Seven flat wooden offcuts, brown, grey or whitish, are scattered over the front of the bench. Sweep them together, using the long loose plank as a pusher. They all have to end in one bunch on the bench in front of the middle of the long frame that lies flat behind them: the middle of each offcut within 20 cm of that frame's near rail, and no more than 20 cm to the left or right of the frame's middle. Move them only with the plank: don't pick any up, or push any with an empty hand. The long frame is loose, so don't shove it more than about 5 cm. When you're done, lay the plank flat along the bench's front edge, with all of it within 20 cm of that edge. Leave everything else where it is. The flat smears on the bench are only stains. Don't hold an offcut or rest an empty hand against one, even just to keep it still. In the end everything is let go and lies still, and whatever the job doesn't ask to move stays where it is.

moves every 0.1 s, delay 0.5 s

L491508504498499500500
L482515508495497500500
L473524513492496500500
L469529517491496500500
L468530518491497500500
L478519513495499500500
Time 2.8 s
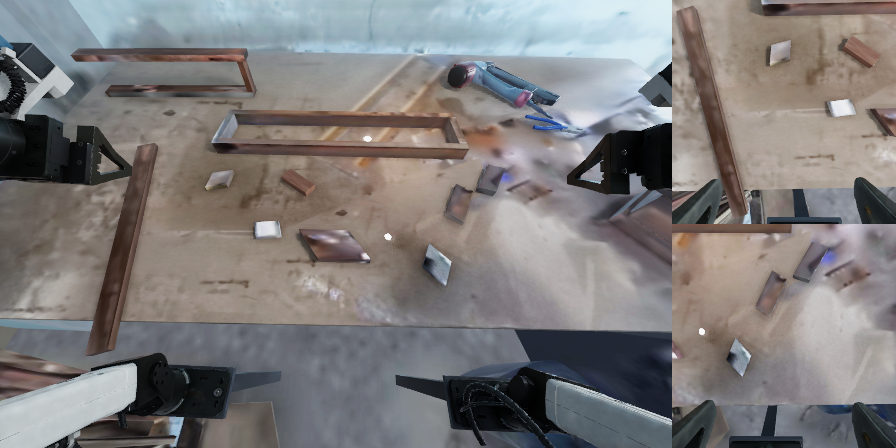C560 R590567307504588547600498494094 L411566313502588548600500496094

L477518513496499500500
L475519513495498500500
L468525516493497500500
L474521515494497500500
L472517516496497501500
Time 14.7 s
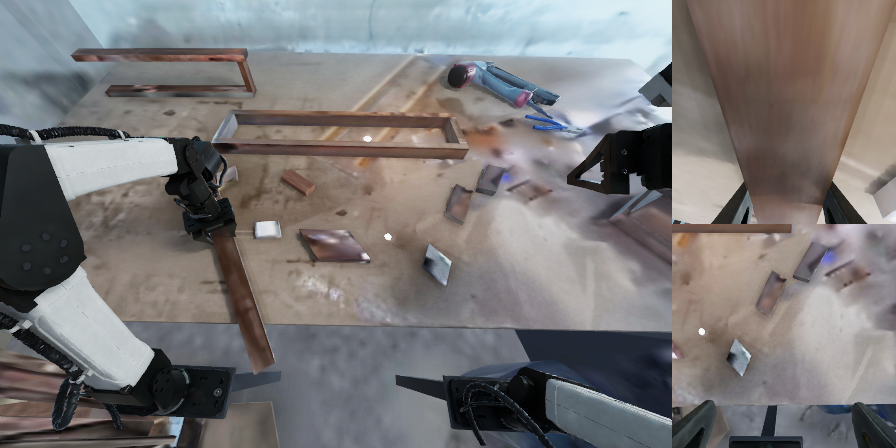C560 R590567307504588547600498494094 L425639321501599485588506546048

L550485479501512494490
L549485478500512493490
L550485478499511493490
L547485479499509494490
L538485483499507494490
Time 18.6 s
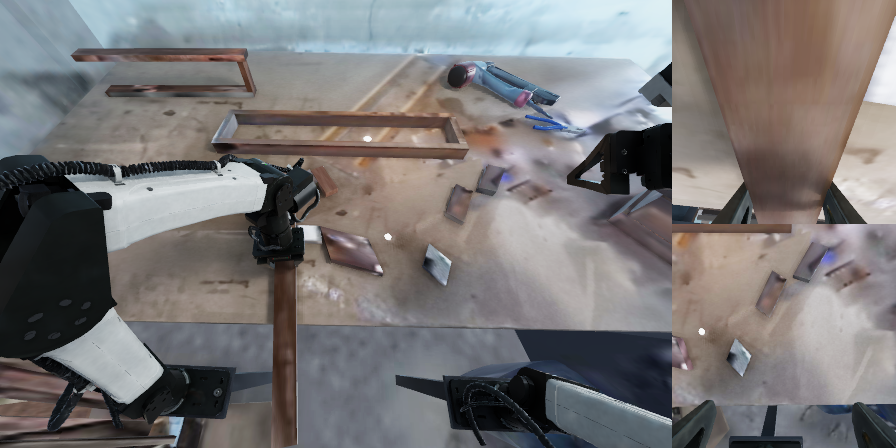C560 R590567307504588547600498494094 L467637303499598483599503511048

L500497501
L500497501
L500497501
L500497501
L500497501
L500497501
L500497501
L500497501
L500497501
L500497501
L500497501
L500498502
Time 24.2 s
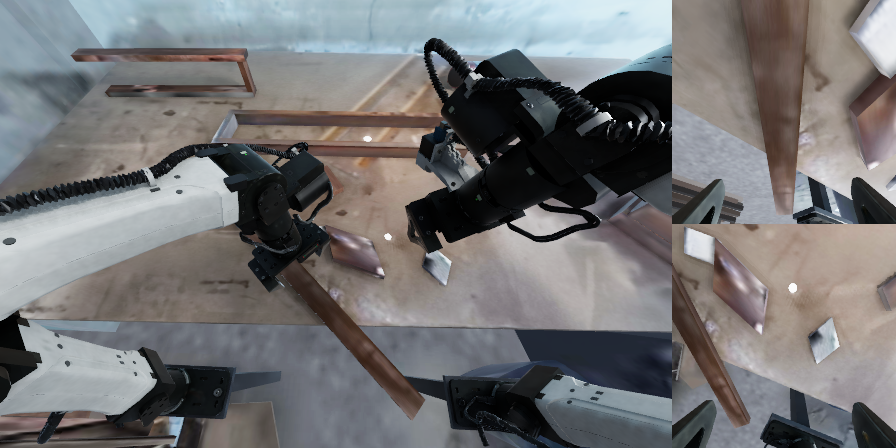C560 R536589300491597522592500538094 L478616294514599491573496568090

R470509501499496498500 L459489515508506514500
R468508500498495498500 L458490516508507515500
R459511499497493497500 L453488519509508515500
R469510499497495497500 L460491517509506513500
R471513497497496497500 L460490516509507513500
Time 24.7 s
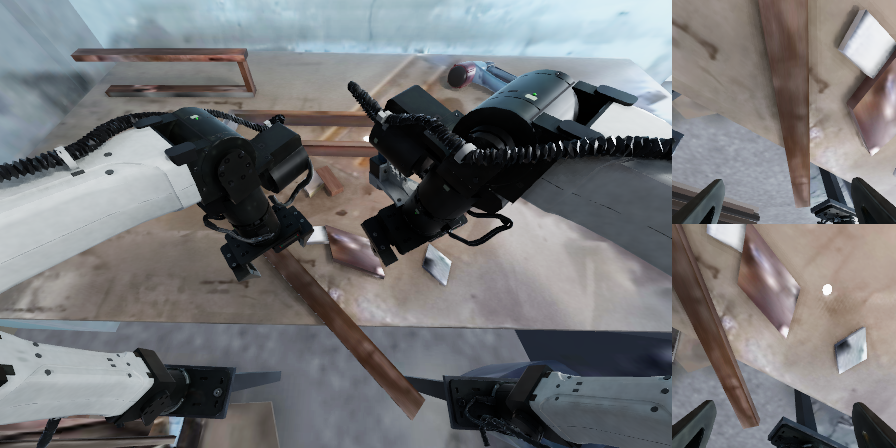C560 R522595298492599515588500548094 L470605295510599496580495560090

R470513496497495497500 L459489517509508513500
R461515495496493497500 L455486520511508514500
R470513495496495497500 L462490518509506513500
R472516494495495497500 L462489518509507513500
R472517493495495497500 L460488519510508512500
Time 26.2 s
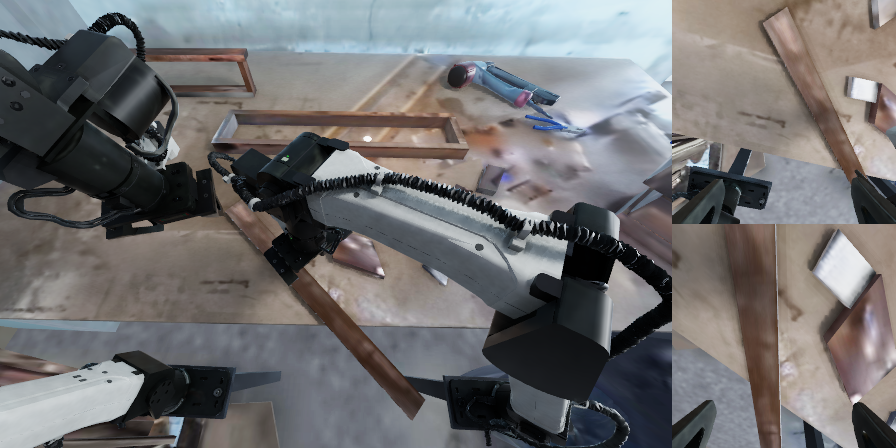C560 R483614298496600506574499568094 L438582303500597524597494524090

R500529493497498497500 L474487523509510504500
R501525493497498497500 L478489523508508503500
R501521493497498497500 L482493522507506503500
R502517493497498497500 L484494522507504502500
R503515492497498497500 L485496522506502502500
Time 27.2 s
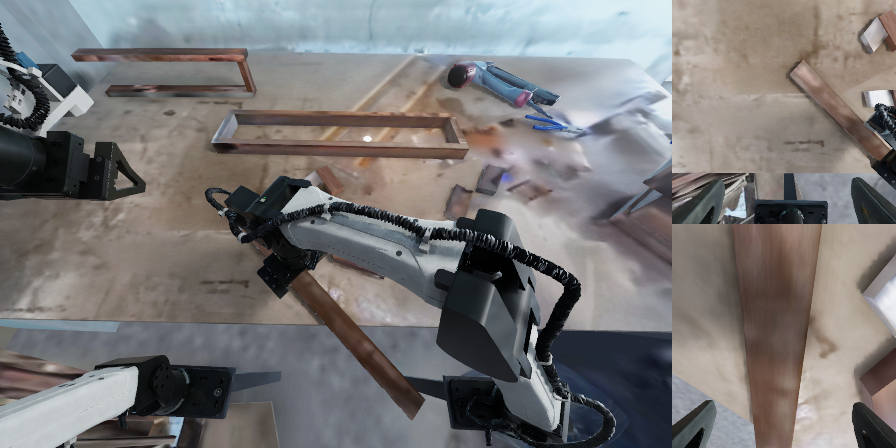C560 R477630297498600503570499571094 L416568307502591542600499498090

R503510492497498496500 L487503522503498501500
R503509492497498497500 L489506521502497501500
R503508493497498497500 L488506521501496501500
R503506494497499497500 L488506521501495501500
R504506494497499497500 L487506521501494501500
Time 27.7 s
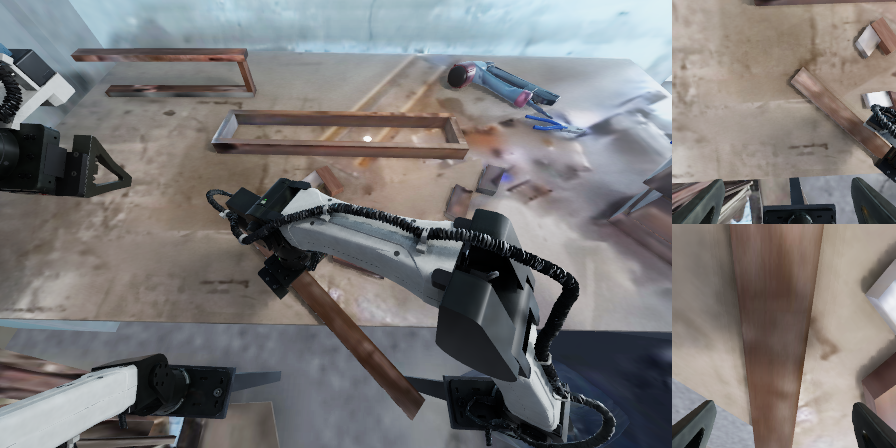C560 R478631297499600503570499572094 L414565308504588547600500493090

R504506494497499497500 L487506521501494501500
R504506494498499497500 L487506521501494501500
R504506494498499497500 L487507521501494501500
R504506494498499497500 L487506521501494501500
R504506494498499497500 L487506521501494501500
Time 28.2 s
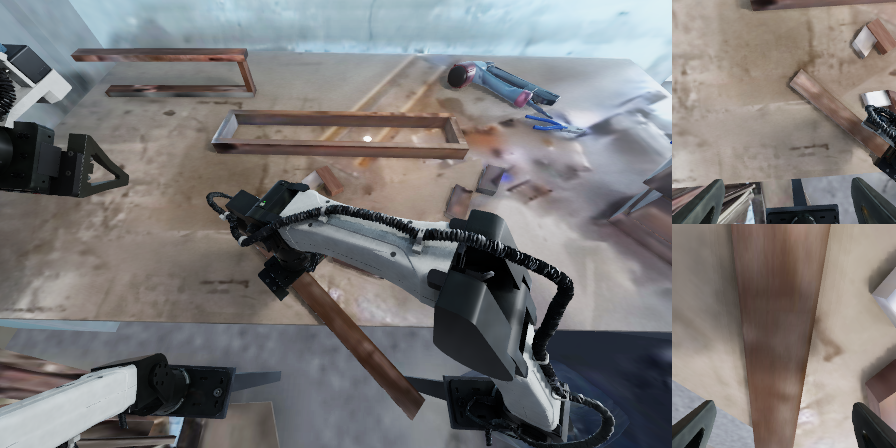C560 R477632296499600502569499572094 L414564308505588547600500491090

R504506494498499497500 L487507521501494501500
R504506495498499497500 L487507521501494501500
R504506496498499497500 L487507521501494501500
R505505497498500497500 L487506521501494501500
R504503497 L487507521501494501500
R504501497 L489505520502495501500
R504501497 L490503519503495501500
R504501497 L490503518503495501500
R504501497 L490503518503495501500
R504501498 L490503518503495501500
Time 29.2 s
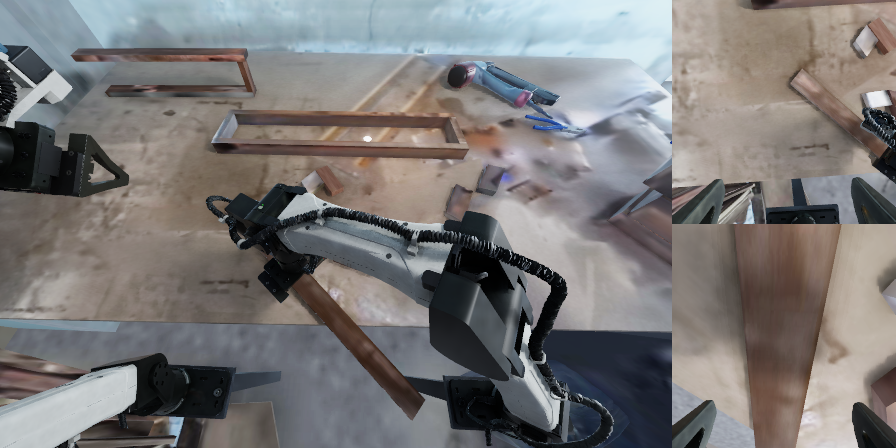C560 R477633295500600501569499573094 L414565308505588547600500491090

R504501497 L490503518503495501500
R504501497 L490503518503495501500
R504501498 L491504516502496501500
R504501498 L493504513501496501500
R504501498 L495503507500497501500
R504501498 L496503504
R504500497 L496503503
R504500498 L496503503
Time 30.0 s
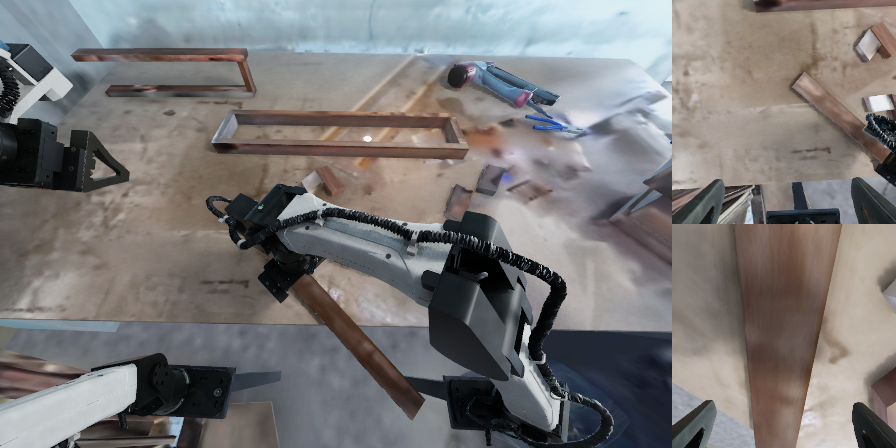C560 R477634295500600501569499573094 L412565311504588548600500492090

R503500499 L496503503
R502499499 L496503502
L496503502
L497502501
L497502500
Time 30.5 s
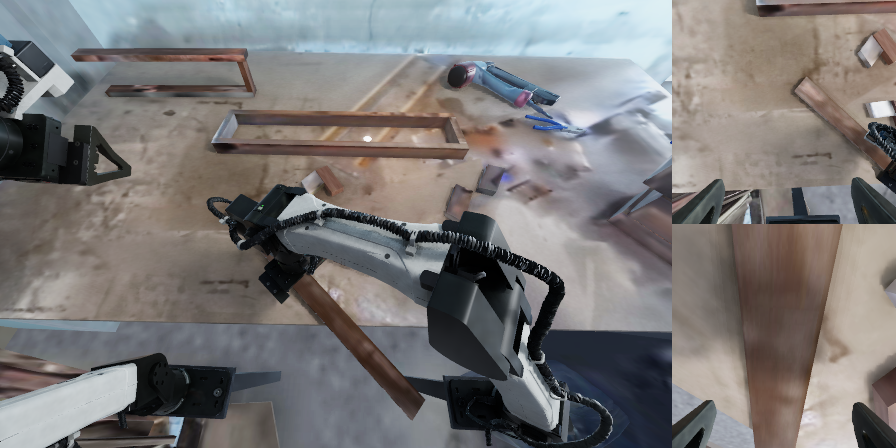C560 R478634295501600501569499573094 L412565312504587548600499494090

L497502500
L497502500
L497502500
L497502500
L497502500
L497502500
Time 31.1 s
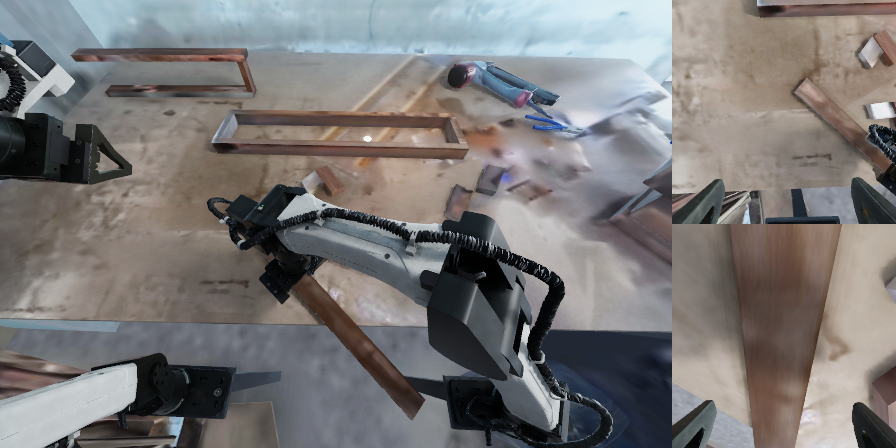C560 R478634295502600500569498573094 L412565313504587549600499494090

L497502500
L498501500
hold
hold
hold
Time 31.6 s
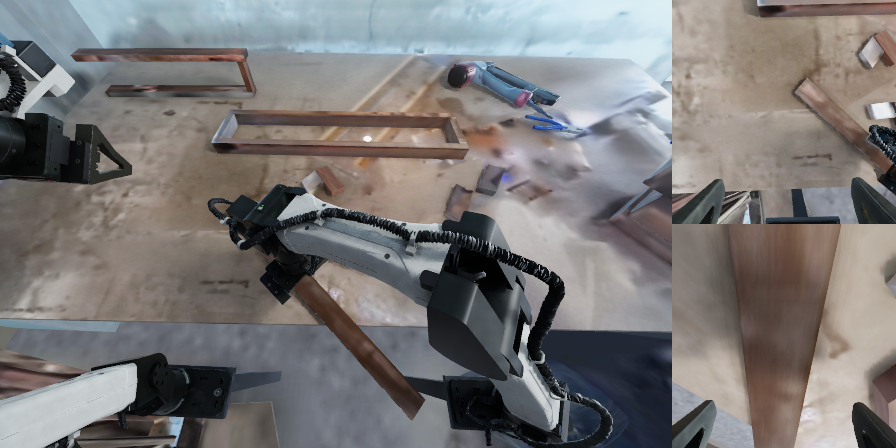C560 R479634294503600500569498573094 L412565313503587548600499494090

R498504501500502501500
R496509501500504501500
R495516501500505501500
R494522501500506501500
R494523501501505501500
R495522501501504501500
R495515501501502501460
R495510501501502502460
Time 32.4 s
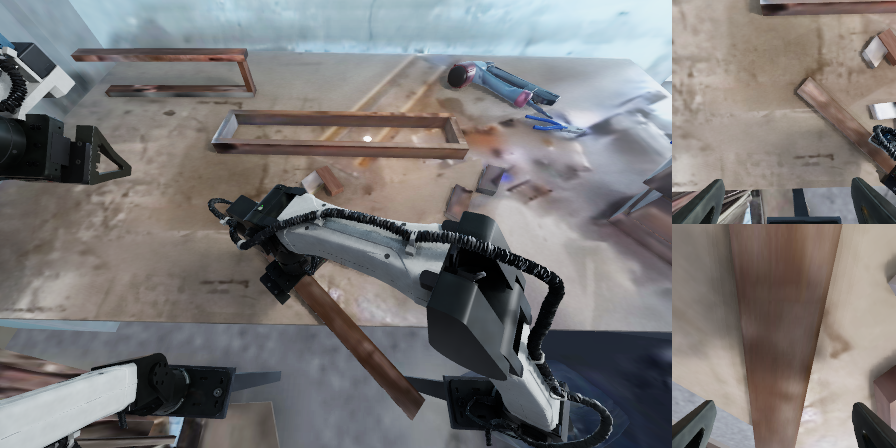C560 R478634294502600500569499572094 L411566313502588548600500495090

R496507501501501502460
R496506501501501501460
R498506502502501500460
R498505502502501500460
R498505502502502500460
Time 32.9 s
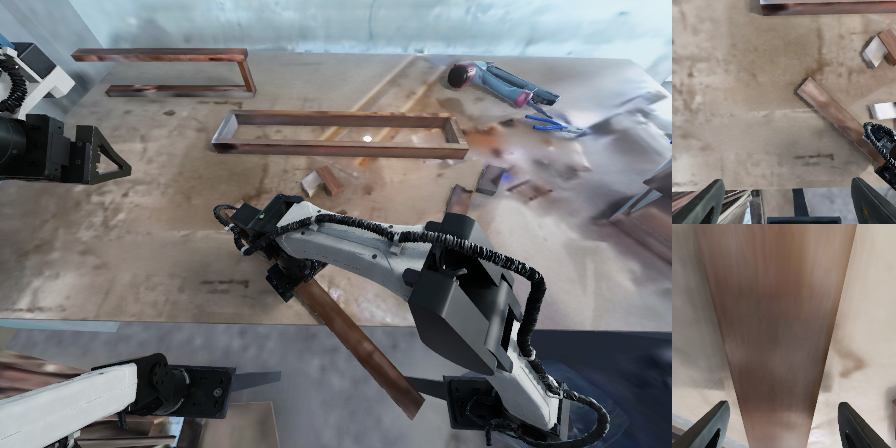C560 R478640294503600499572499570065 L411566313502588548600500495090

R498495508502498501490
R498485514502494500490
R499471522502486501490
R501458526502479501490
R511459522502475501490
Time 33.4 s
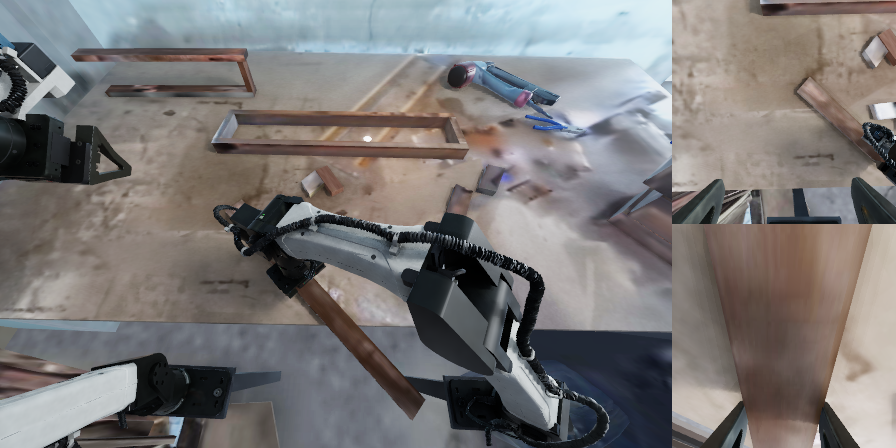C560 R477640294502600498572500570048 L411566313502588548600500495090

R521468514502472500490
R535481500501472498490
R543482491501473499490
R537473493504478504490
R533467497506482508490
R532471499507485509490
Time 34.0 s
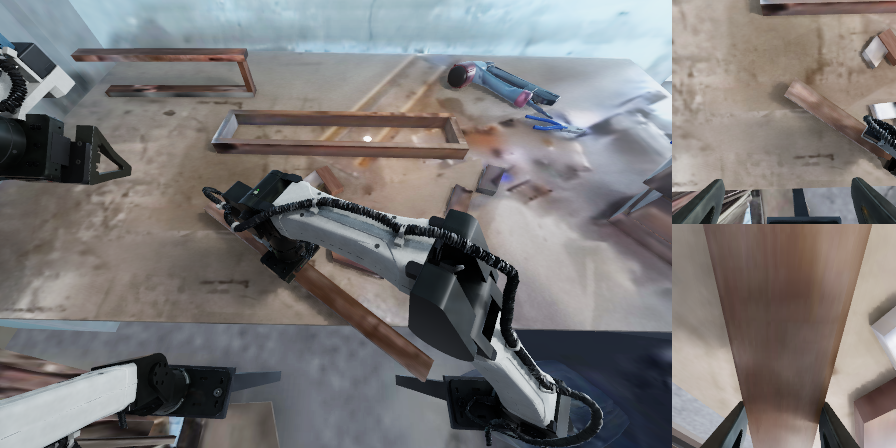C560 R476633300500600499558501582048 L411566313502588548600500495090

R533476499507487509490
R524478503507490508490
R523479503508492508490
R526481501508492509490
R535482497507492508490
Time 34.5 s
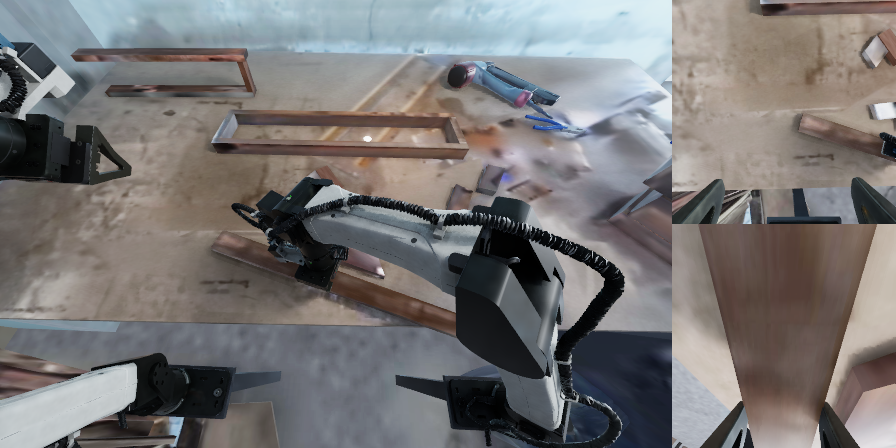C560 R493634293509599493534504594048 L411566313502588548600500495090

R528481500507494507490
R526482502508494507490
R527486500508493507490
R535487496507493506490
R528487499507494506490
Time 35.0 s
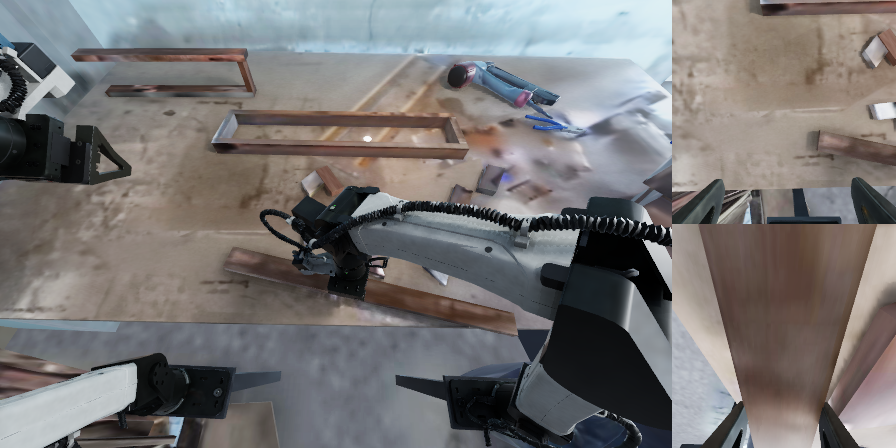C560 R508633289508599493523505597048 L411566313502588548600500495090

R527491500507494506490
R526496500507493506490
R529499498507494505490
R521497501507495505490
R512500505507495505490
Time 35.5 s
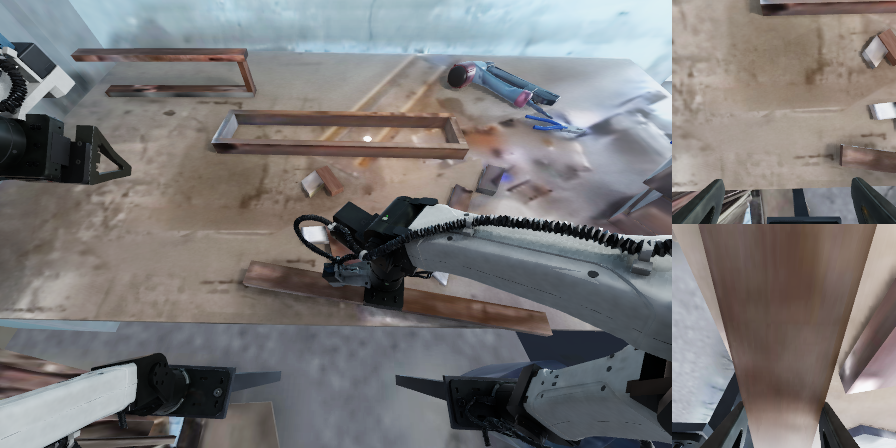C560 R522632284506600494517505598048 L411566313502588548600500495090

R506503509508496505490
R506506509507497505490
R505505508507498504490
R502502509507498505490
R499501510508499505490
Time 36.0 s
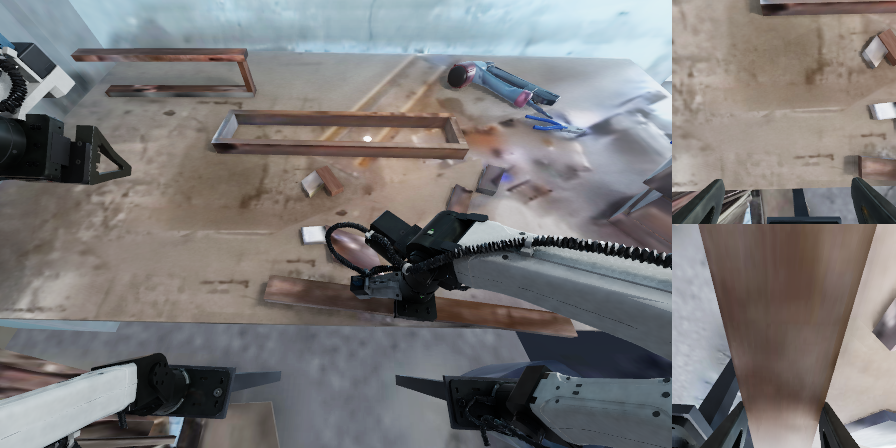C560 R534633280505600493511506599048 L411566313502588548600500495090

R498501510507499504490
R498499510507500504490
R497500510507500504490
R497503510507500504490
R497502510507500504490
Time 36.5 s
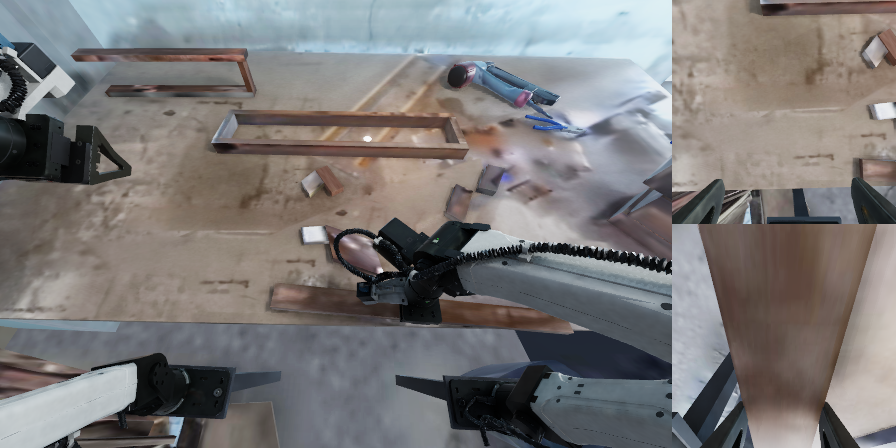C560 R536638279505600494508506599048 L411566313502588548600500495090

R498501509506500504490
R498501509506500504490
R498501509506500504490
R498501509506500504490
R498501509506500504490
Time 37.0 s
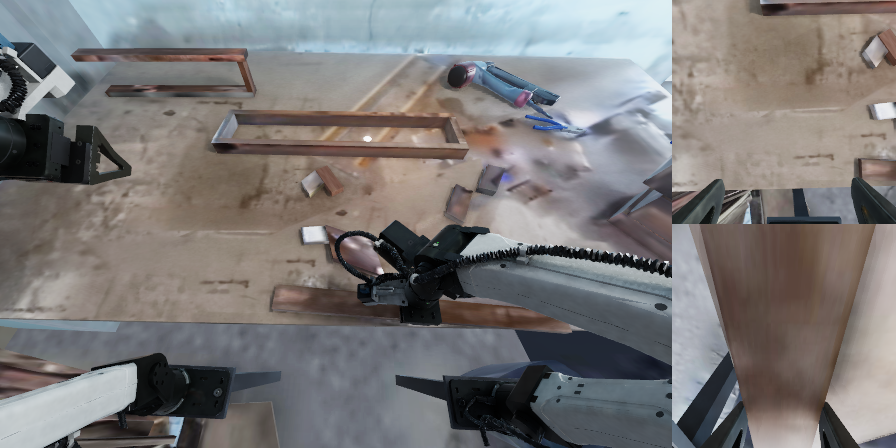C560 R537640279505600494508505600048 L411566313502588548600500495090

R498501509505500503490
R498501509505500503490
R498501509505500502490
R498500509505500502490
R497500509504500502490
R497500509504500502490
R497500509504500502490
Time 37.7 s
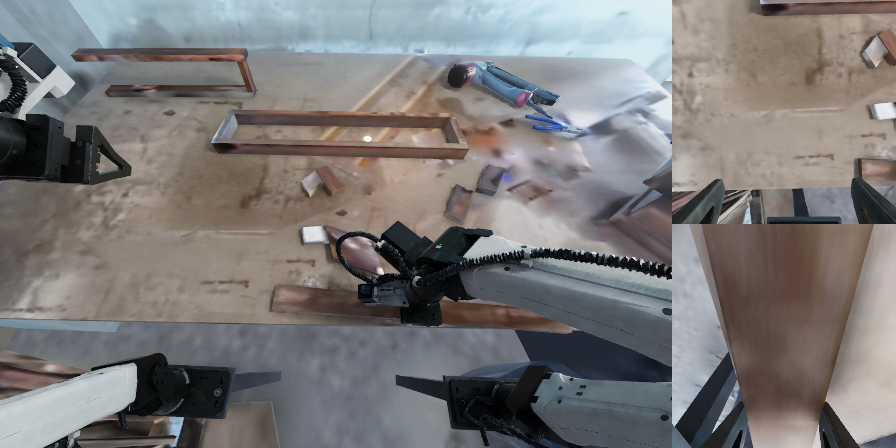C560 R537640279504600496508504600048 L411566313502588548600500495090

R498499516504500502490
R498497522504499501490
R498496537504499500490
R499495551505498499490
R499495552507498498490
R500495558509499499490
R500495559509498499490
R499495558508498499490
R500495561509498499490
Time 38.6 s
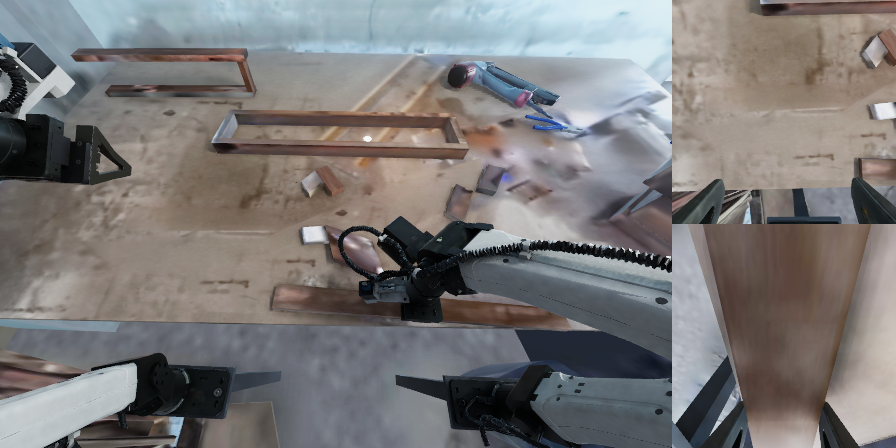C560 R537639281502600492507508599048 L411566313502588548600500495090

R500494561509498499490
R501494558508498500490
R502494559508498500490
R502494558507498499490
R501494554506499499490
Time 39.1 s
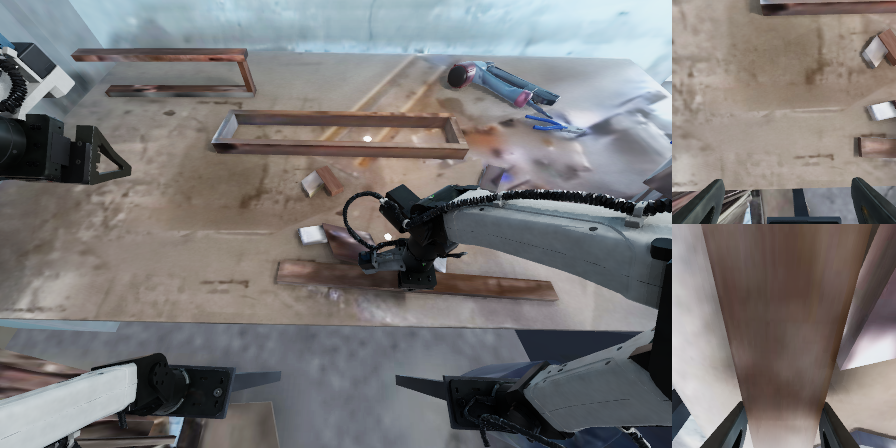C560 R538639296503600492508508599048 L411566313502588548600500495090

R502494556506499499490
R505494556506500499490
R506494552505500499490
R507494552505501499490
R507493551504501499490
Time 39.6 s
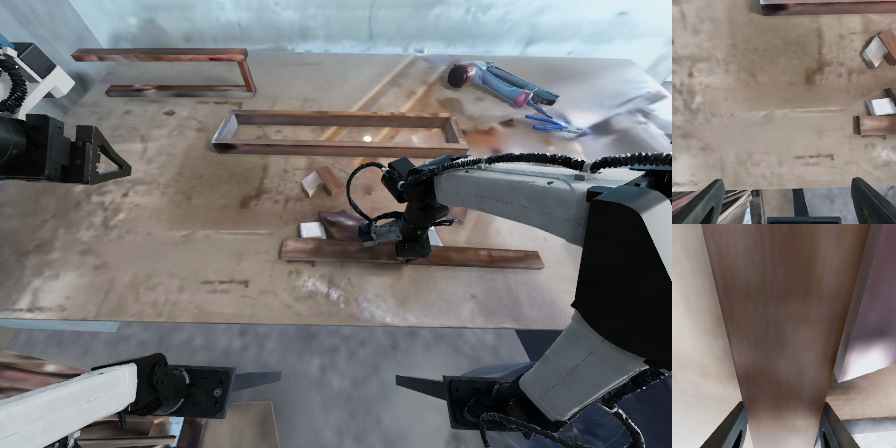C560 R538640313502600494506506600048 L411566313502588548600500495090

R506494546503501498490
R507493547503501498490
R508493549503501498490
R508494544504502498490
R509493538504503498490
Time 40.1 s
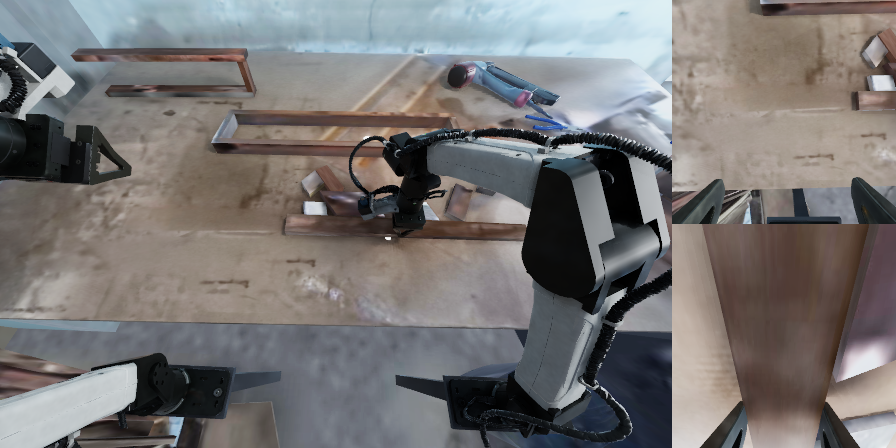C560 R539640331501600496505504600048 L411566313502588548600500495090

R510493533503503498490
R508494529504504499490
R507494527507505499490
R506484519509507500490
R505475513510507500490
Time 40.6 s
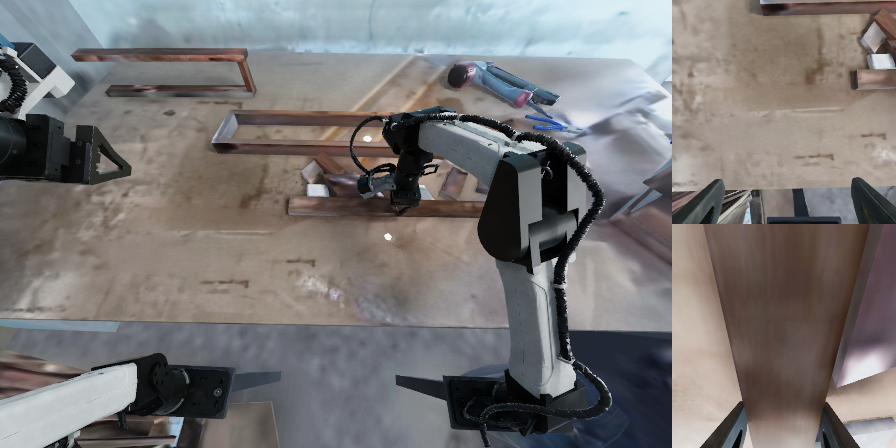C560 R539640347502600496503504600048 L411566313502588548600500495090

R505456502509508500490
R506438491509508500490
R512430489509516499490
R517428487509522499490
R522442489506528499490
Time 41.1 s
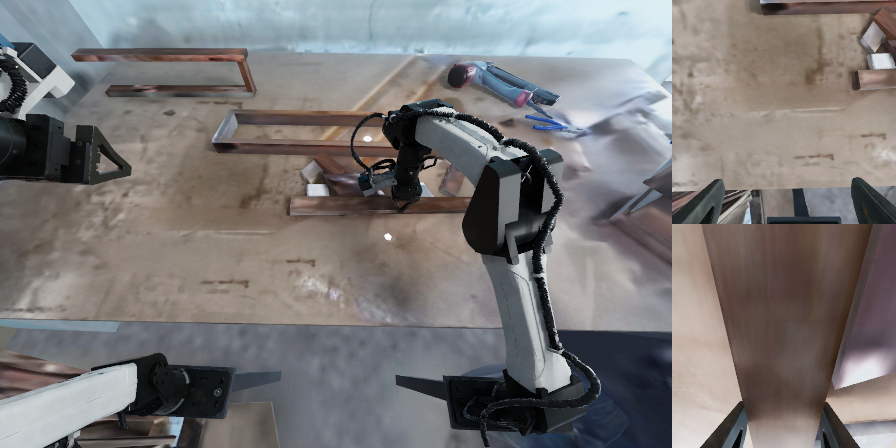C560 R540640348503599490500510600048 L411566313502588548600500495090

R527459489503531498490
R529473489500532498490
R528478489499532498490
R526476491500532498490
R524472493502531498490
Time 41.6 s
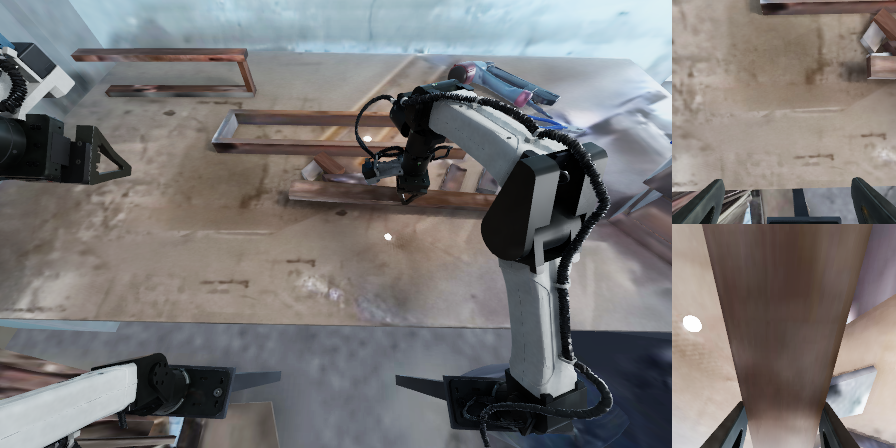C560 R542627347501600498511502599048 L411566313502588548600500495090

R523471494502531498490
R524471493502531499490
R524470493502532499490
R525470493503532499490
R524470493503532499490
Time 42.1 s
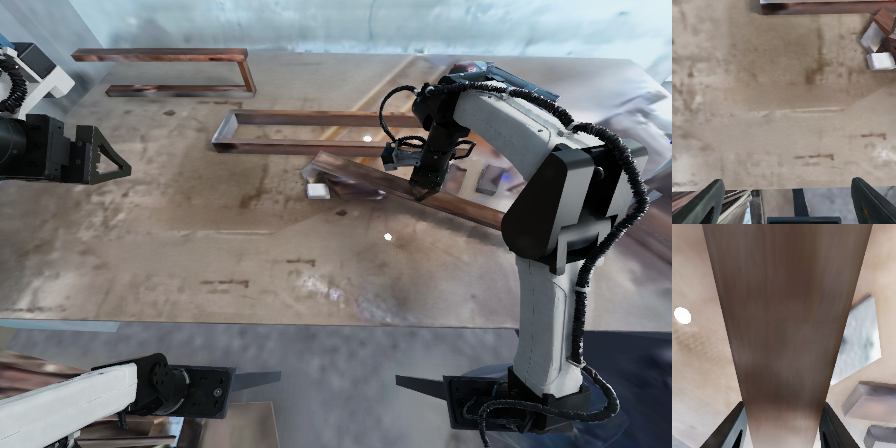C560 R551625346502600496546503589048 L411566313502588548600500495090

R524470492502531498490
R524471493502531498490
R525472493502531499490
R526471493503531499490
R527471494503531499490
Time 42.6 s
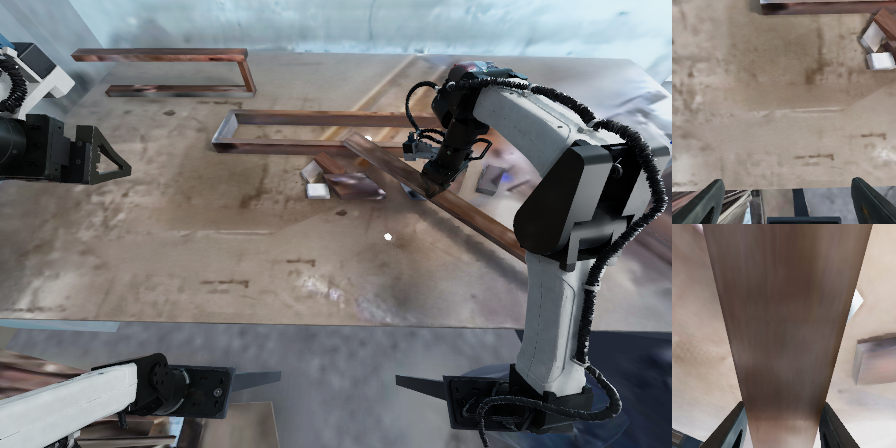C560 R560624347502600495574502567048 L411566313502588548600500495090

R527471493503531499490
R527471492503531499490
R528471492503531499490
R529471491503531499490
R531471490503531499490
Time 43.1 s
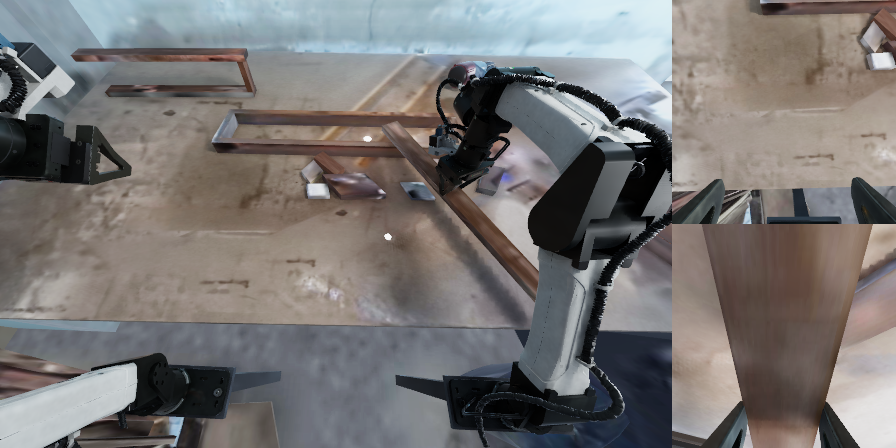C560 R570624347501600493593501537048 L411566313502588548600500495090

R533471489503531499490
R534472488503531499490
R535473487503530499490
R536475483502530499490
R537477480502529499490
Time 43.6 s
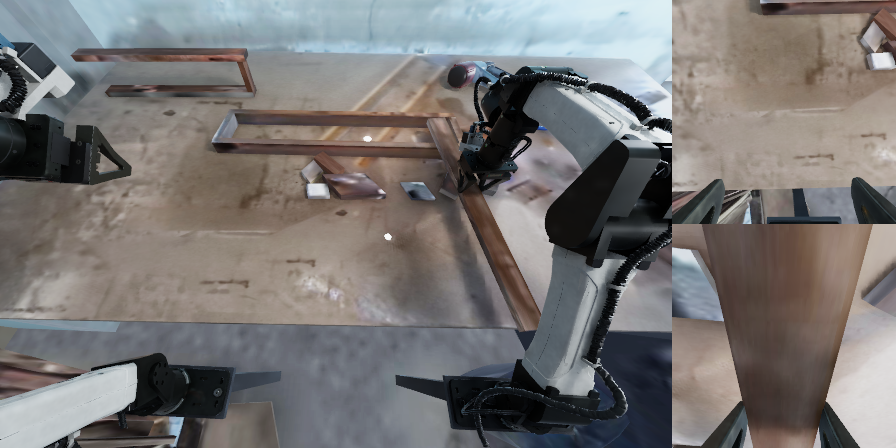C560 R582623347500600493600500503048 L411566313502588548600500495090

R525477484503522499490
R523481482504518499490
R523484481505516499490
R525486479505515499490
R522495485505512499490
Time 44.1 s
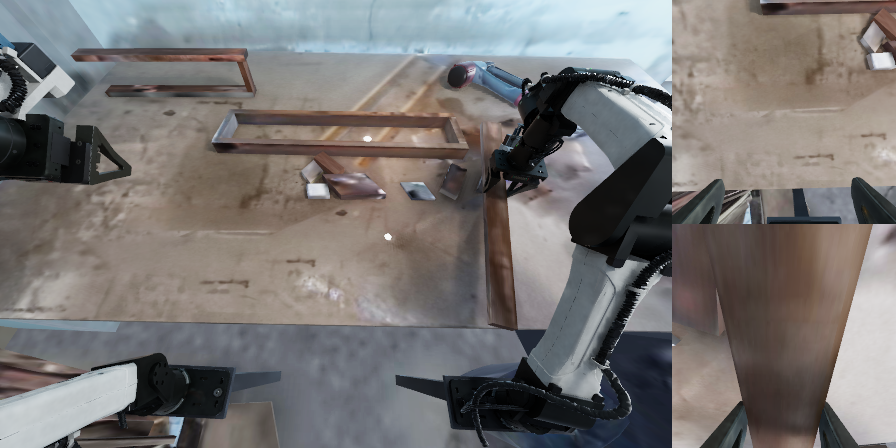C560 R598623344499600493594498467048 L411566313502588548600500495090

R517501492504509499490
R509505497504506500490
R504501501504504500490
R501501502503503500490
R501500502503502500490
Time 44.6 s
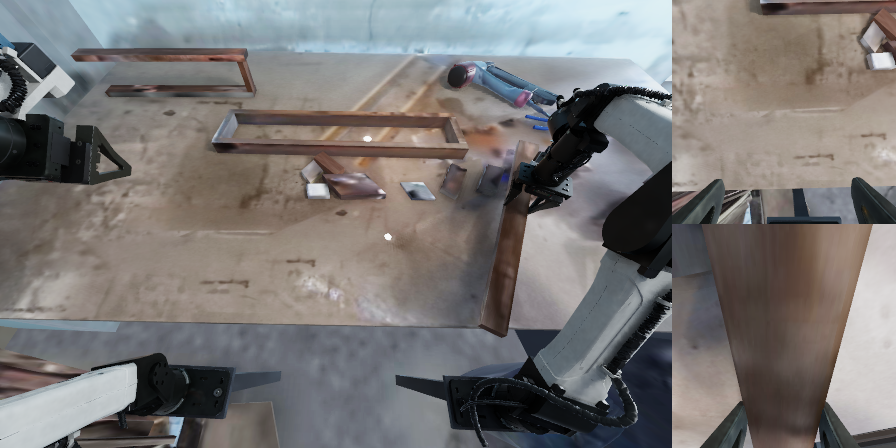C560 R609626334497599489585497448048 L411566313502588548600500495090

R501501502502502500490
R500501500
R500501500
hold
R500501500
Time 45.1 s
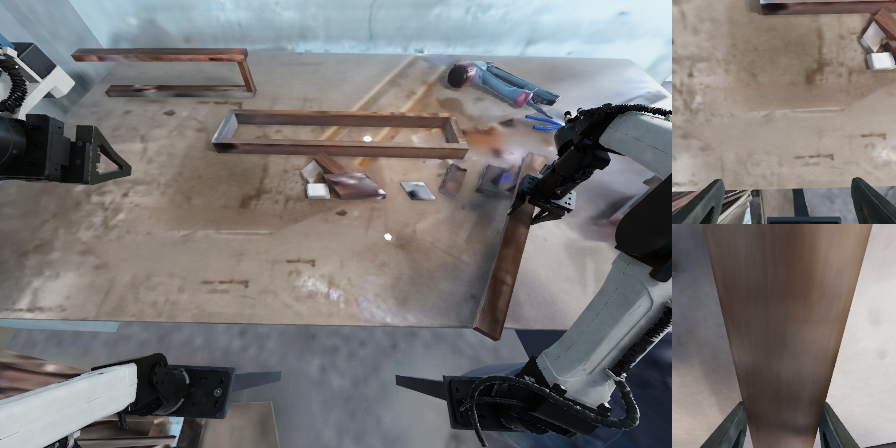C560 R612633332496599490583498444048 L411566313502588548600500495090

R499502499
R499503498
R499502498
R499500497
R499498497499502502490
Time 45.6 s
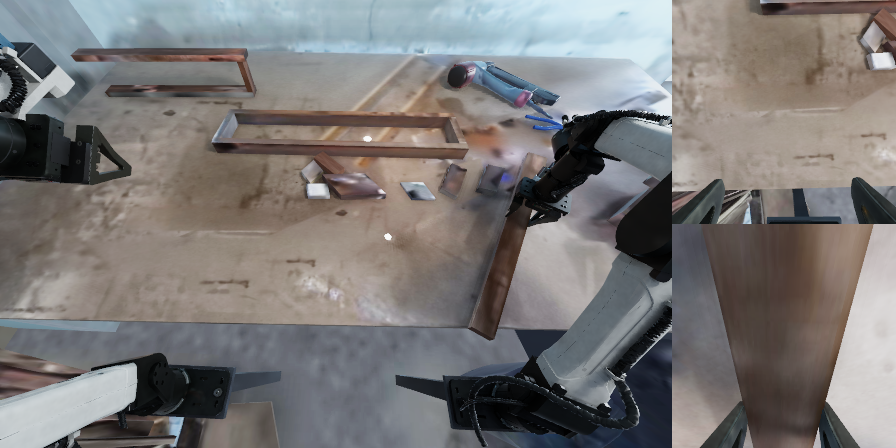C560 R613635333496600491583498444048 L411566313502588548600500495090

R498498497499502502490
R498498497498502502490
R499498496
R499498496
R499498497
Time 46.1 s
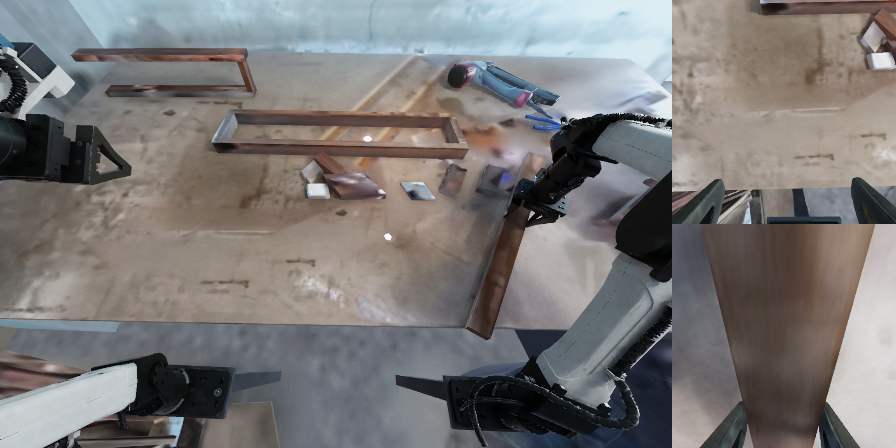C560 R613637333497600492583498444048 L411566313502588548600500495090

R498498497
R498498497
R498498497
R498498497
R498498497
R491495496
R485493495
R471491493
R459489489
R458487488
R453482487498500501490
R453481490
R457480490501501501490
R455481493
